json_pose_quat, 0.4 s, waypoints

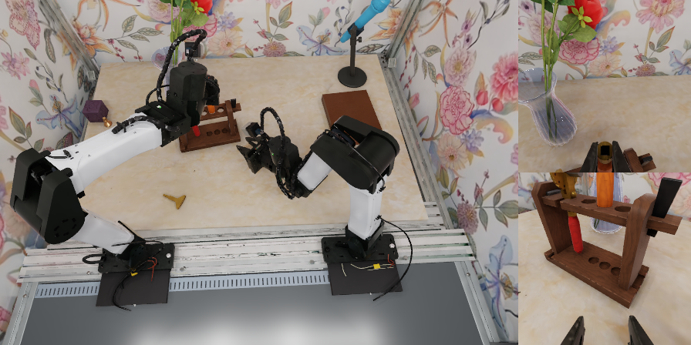R 313 2 79, 68 67 -28, 70 -71 0, 35. L 399 96 268, 93 -8 -35, -9 -100 0, 14. Camera -191 -34 829, 47 -1 -88, -4 -100 -1
{"right": {"position": [0.313, 0.002, 0.079], "rotation": [0.227, -0.739, -0.304, -0.556], "gripper": 0.035}, "left": {"position": [0.399, 0.096, 0.268], "rotation": [0.024, 0.820, -0.038, 0.571], "gripper": 0.014}}

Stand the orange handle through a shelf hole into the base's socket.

{"right": {"position": [0.313, 0.002, 0.080], "gripper": 0.036}, "left": {"position": [0.399, 0.096, 0.218], "rotation": [0.023, 0.820, -0.038, 0.570], "gripper": 0.000}}
